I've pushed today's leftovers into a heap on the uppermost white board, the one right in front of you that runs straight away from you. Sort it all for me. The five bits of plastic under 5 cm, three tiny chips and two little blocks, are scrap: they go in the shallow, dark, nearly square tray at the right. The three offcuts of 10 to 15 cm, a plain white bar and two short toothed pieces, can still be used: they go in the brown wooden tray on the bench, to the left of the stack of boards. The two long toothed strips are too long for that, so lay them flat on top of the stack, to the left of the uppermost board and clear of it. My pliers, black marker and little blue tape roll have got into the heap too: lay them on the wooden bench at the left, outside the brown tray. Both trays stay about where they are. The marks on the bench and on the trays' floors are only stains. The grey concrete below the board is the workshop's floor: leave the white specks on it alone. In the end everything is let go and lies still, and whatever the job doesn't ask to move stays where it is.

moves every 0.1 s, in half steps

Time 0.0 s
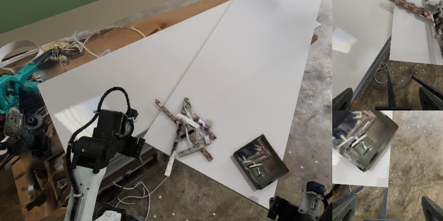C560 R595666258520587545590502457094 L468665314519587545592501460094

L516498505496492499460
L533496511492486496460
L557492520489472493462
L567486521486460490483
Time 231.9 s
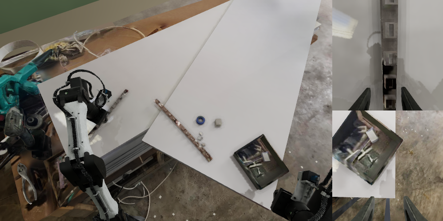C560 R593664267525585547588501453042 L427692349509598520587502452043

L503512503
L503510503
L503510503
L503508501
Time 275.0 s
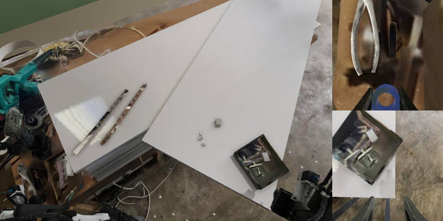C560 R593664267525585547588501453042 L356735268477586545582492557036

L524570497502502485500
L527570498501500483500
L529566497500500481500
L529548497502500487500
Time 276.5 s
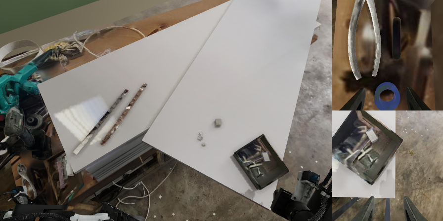C560 R593664267525585547588501453042 L355740268475586545582494556059

L527520498502500487500
L523516499503502489500
L521516502503502489500
L523516501503502489500
L523516501503502489500
L523516501503502489500
L523516501503500489500
L521516502503500489500
L523516501503500489500
L521516502503500489500
L521516502503500489500
R488502523500498500500 L526488504503500489500
R478504545500494500500 L532460509503500489500
R470506566502490499500 L540434513503500489500
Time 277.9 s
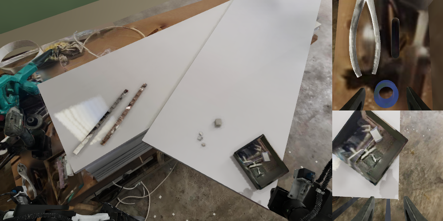C560 R590666269522585547590501456042 L356737268474585545582495556059

R473506580503490497500 L543418516502500487500
R476498585507492496500 L543414516502500485500
R487490567509498495500 L539438517503500482500
R488486569511496494500 L546440519502500479500
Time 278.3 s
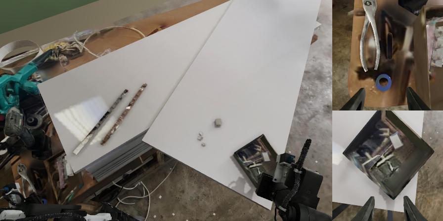C560 R585668280518586548593502463042 L357723268471584545583498556059

R485488572511494494500 L550440520501498477500
R477490587511490494500 L549426522502498479500
R484494574509492495500 L543436518500498481500
R484494574509494495500 L543434516500498481500
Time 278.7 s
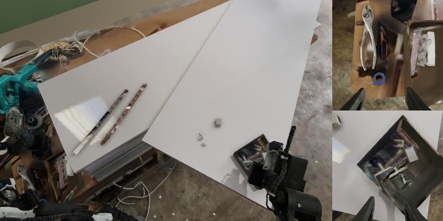C560 R580669290515585550595502470042 L360711271472584546583497556059

R482492575511492494500 L547436517500498479500
R473490588511488494500 L550426518500498479500
R479492574511490494500 L547438515500498481500
R478496576510490497500 L546438513498496482500
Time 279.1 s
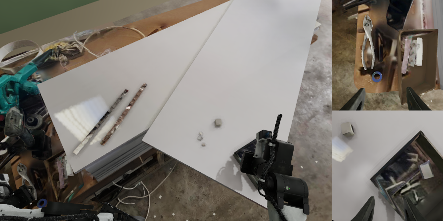C560 R576670300512584552597502476042 L362699273472584547583497555059

R475498579510488497500 L548440512498496480500
R466496592510482497500 L549432516498498480500
R468498579510484497500 L545442511498498482500
R463506577506482498500 L545448509498496480500
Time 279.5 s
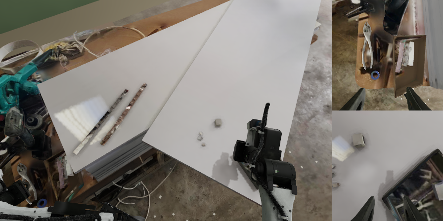C560 R571671310509583554598501482042 L364688274472584547583497555059

R459508576504480499500 L547454508497496478500
R454508581504478499500 L543456510498496480500
R449522579500476500500 L540468508496498480500
R446530574498476501500 L537480505495496478500
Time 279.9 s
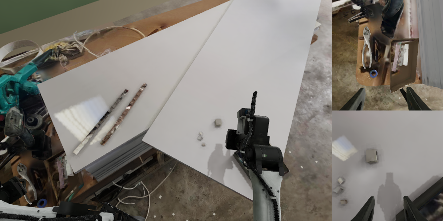C560 R565672323505582558600501490042 L367679276472584547583496555059

R450530562499478503500 L535488504495496478500
R455526556501480502500 L528500504496496480500
R461522550503484501500 L524512503496498480500
R467514548504486501500 L521516502496498480500
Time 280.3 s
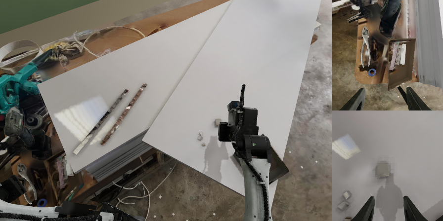C560 R560675332501581559600501497042 L369676276473584547583495556059

R472514538503488501500 L519516500497498482500
R477514534503492501500 L517514501497498482500
R482518529502496499500 L515514502497498484500
R484518524 L515514502497498484500
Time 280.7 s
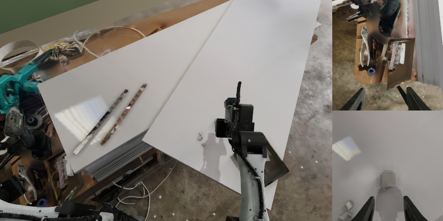C560 R558676336500579561600501499042 L369676276474584547583495556059

R491512518 L515514502497498484500
R498504515502500499500 L515514502497498484500
R504498507502502499500 L515514502497498484500
R508496504 L515514502497498484500
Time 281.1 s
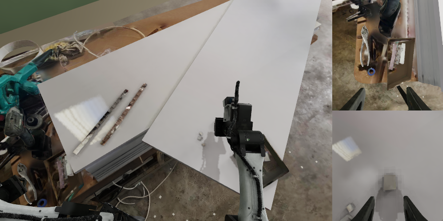C560 R557676338499579562600501499042 L369676276474584547583495556059

R509494503504502499500 L515514502497498484500
R508496504 L511512503496498487500
R503500503 L507512502496498489500
R501496504 L502512499497498490500
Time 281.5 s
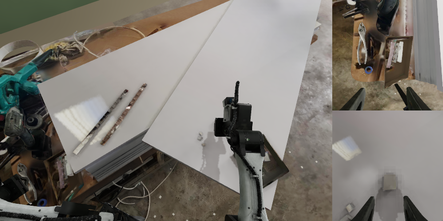C560 R557677337499579561600501499042 L371677276477586546582492556059

R501492504 L499510498498498494500
R501492504 L499510498
R501488504 L500510500
R502484506506500500500 L500510500
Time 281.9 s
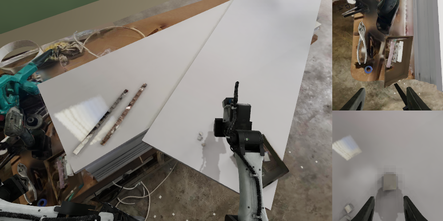C560 R557678337499580560600501499042 L371677276477586546582492556059

R504484505506500500500 L500510500
R501482504506500500500 L502510499
R501482504506500500500 L502510499
R501482504506500500500 L502510499
R504482505506500500500 L502510499
R501482504506500500500 L500510500
R502494514 L500510500
R503506522 L500508500
R501524535504500499500 L500508500
R500542546 L500508500
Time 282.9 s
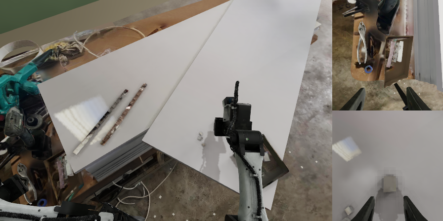C560 R558678339499579562600501499042 L371677276477586546582492557059

R501546542 L500508500
R499552544 L500508500
R499544542 L500508500
R497536537 L500508500
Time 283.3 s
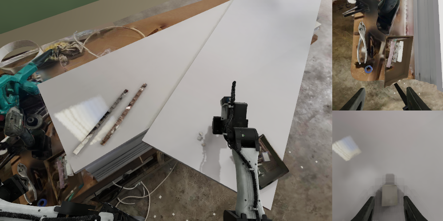C560 R558684343499580561600501499042 L371677276477586546582492557059

R499538532499500498500 L500508500
R500532525 L500508500
R501532523499500498500 L500506500
R502534518
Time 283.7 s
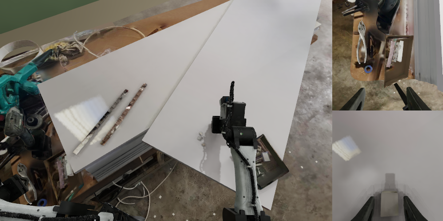C560 R558686345499579561600501499042 L370677276478586546582491557059

R501536516
R505528509
R508514504
R508510504
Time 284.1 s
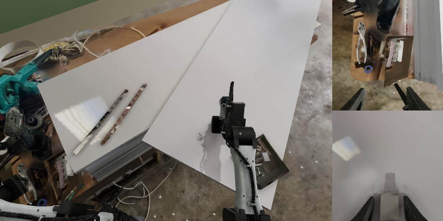C560 R558687345499580561600501499042 L370678276478586546582491557059

R503510503
R499512504
R499512504
R501512504
R501510504
R501510504
R499510504
R499510504
R499510504
R501512504
R501512504
R501512504
R499512504497500499495
R499512504497500499495
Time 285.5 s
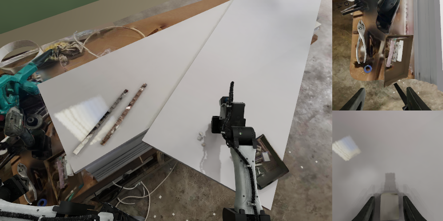C560 R558687345499580561600501499039 L371678276478586546582491557059

R501510504497500499492
R501510504497500499492
R501512504497500499492
R501518502496500499492
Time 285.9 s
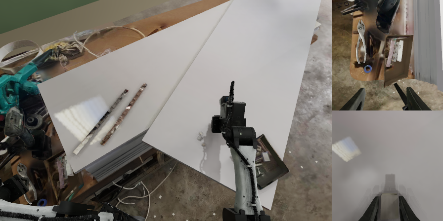C560 R558686345499579562600501499028 L371678276478586545582491557059

R501520502496500499492
R501520502496500499492
R501520502496500499492
R501520502496500499492
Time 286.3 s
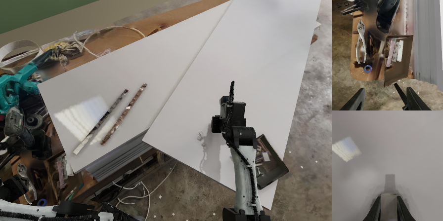C560 R558686345499579562600501499022 L371678276478586545582491557059

R501520502496500499495
R501520502496500499495
R497506499497500499506
R495494497502500499500
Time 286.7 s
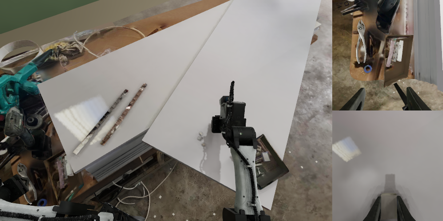C560 R558686345499579562600501499022 L371678276478586545582491557059

R496468489508500498500
R498442482512502498500
R502438472508502498500
R502436466504502499500
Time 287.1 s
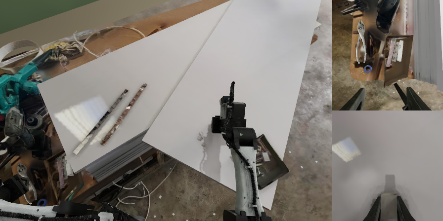C560 R558686344499579562600501499022 L371678276478586545582491557059

R504410459508502498500
R503380457516502497500
R504398467516502499500
R506428473512502498500
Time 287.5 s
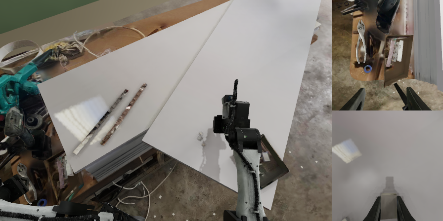C560 R558678342500577564600501499022 L371678276478586545582491557059

R507452481508502500500
R505462484506502500500
R503464484506502500500
R499464484506500500500
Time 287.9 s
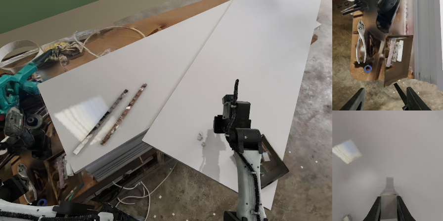C560 R558678342500577564600501499022 L371678276478586545582491557059

R502462485508500500500
R500456485510500499500
R500446487512500498500
R501438491515500500500
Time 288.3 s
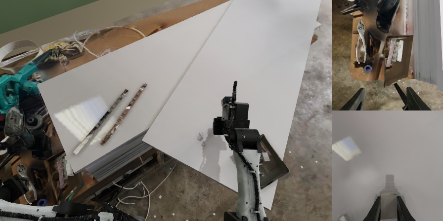C560 R558681341499579561600501499022 L371678276478586545582491557059

R502436493516500499500
R500436494516500499500
R500436492516500499500
R500436492516500499500
R502436493516500499500
R502436493516500499500
R500438494516500499500
R500500500500500500500
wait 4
R500500500
hold
hold
hold
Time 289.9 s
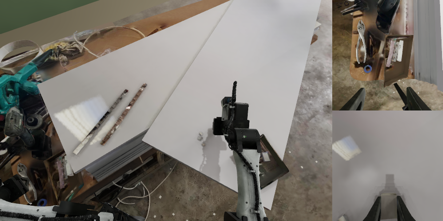C560 R558681341499580561600501499022 L371678276478586545582491557059

R500496500
R501494502
R501490502
R501484502
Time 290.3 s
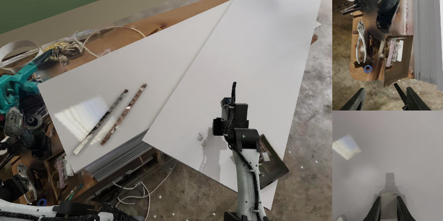C560 R558682340499580560600501499022 L371678276478586545582491557059

R501484502
R501484502
R501484502
R501484502
R501484502
R501486502
R501486502
R501486502
R500486500
R500486500
R500486500
R508484491
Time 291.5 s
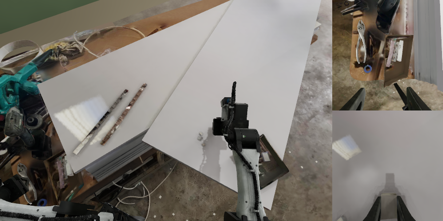C560 R558682341499580560600501499022 L371678276478586545582491557059

R517482480
R535474458500500500500
R550452440502500499500
R561440426502500499500
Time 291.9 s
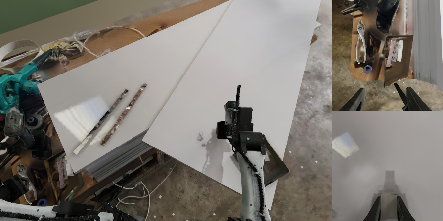C560 R563684336501582557600501497022 L371678276478586545582491557059

R543448438
R535456437498494501500
R530466430492492502500
R536476415486492502500
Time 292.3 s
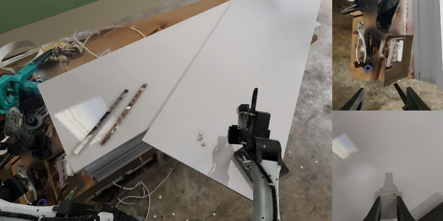C560 R572678328503582558600500496022 L371678276478586545582491557059

R532478423486492502500
R533474418486492502500
R530474415487492504500
R535468405485492505500
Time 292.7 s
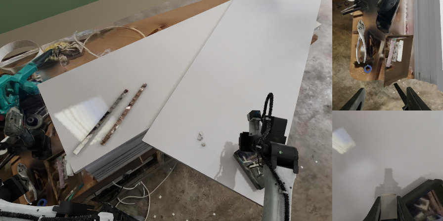C560 R580677320503585552600499496022 L371678276478586545582491557059

R527466418489492504500
R524466415489492504500
R520458416490490503500
R525450406491490505500
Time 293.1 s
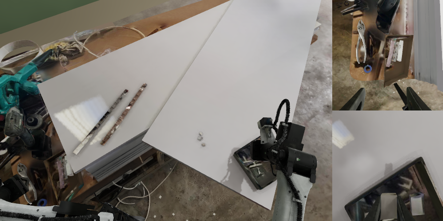C560 R587676310503589546600499496022 L371678276478586545582491557059

R522450418493490504500
R522466416493490504500
R518488417493488504500
R508496431493488504500
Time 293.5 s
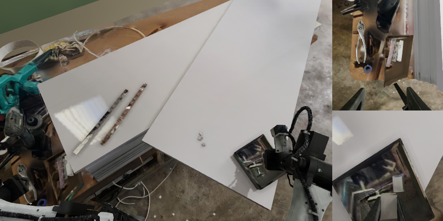C560 R595673300503590544600499496022 L371678276478586545582491557059

R504516446492490502500
R494528466494490502500
R490530476497492503500
R493520490502492499500
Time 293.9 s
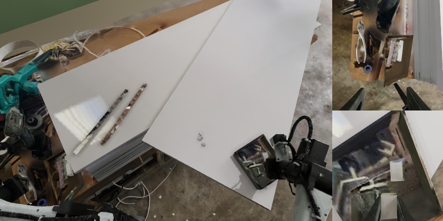C560 R596681295500593537600500498022 L371678276478586545582491557059

R495506497508494498500
R495502497508496498500
R495498497508496498500
R495496497508496498500
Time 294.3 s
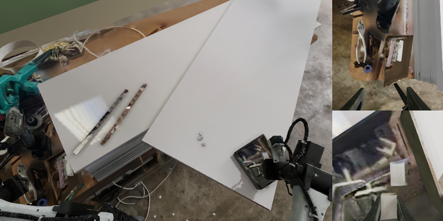C560 R596684295501593538600500499022 L371678276478586545582491557059

R494496495506496498500
R494502494
R491504492501498502500
R491508490499500504500
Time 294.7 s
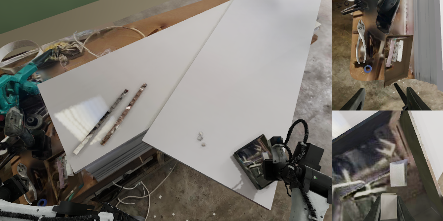C560 R596684295502592540600498499022 L371678276478586545582491557059

R491508490498500507516
R490508488498500507516
R491506490498500507511
R491502492
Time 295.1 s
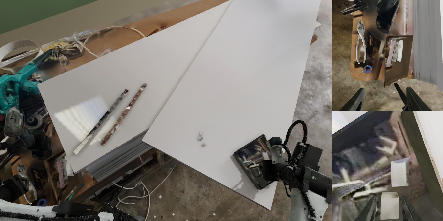C560 R596686295501592539600499499037 L371678276478586545582491557059

R492498494
R491498492
R491498492
R491498492
R491498492
R491498492
R491498492
R491498492
R491498492
R492498494
R494496494
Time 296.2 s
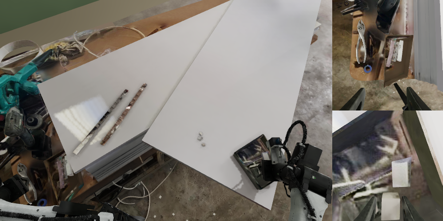C560 R596686295500592539600500499038 L371678276478586545582491557059

R494494494
R496494493
R496494493
R496494493
R495478491
R494460489
R490436488500498500495
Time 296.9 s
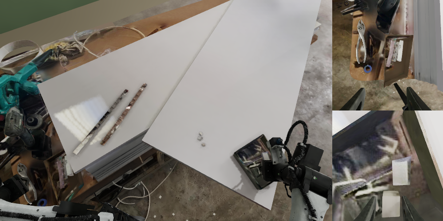C560 R595683294500592540600500499037 L371678276478586545582491557059

R486420490500498500495
R460440498495494504493
R432472505485490507500
R423500508480488510500
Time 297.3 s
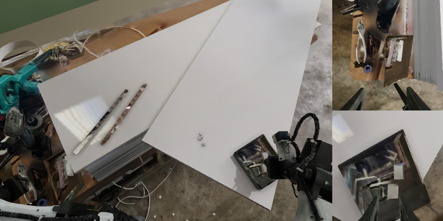C560 R591670296501589545600497503030 L371678276478586545582491557059

R412516515482488508500
R417522516483492505500
R416526520484492503500
R438526517485496500500
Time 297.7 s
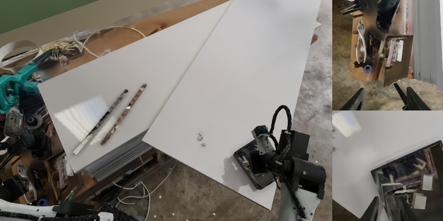C560 R576670300494591542599501512030 L371678276478586545582491557059

R448526521487496498500
R451522524489498497500
R443520526491496497500
R436520529492494496500
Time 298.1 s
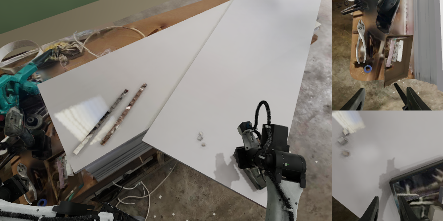C560 R566672304491591540598502517030 L371678276478586545582491557059

R431524528492492494500
R430524530492494494500
R427526535492494494500
R446524528492496494500
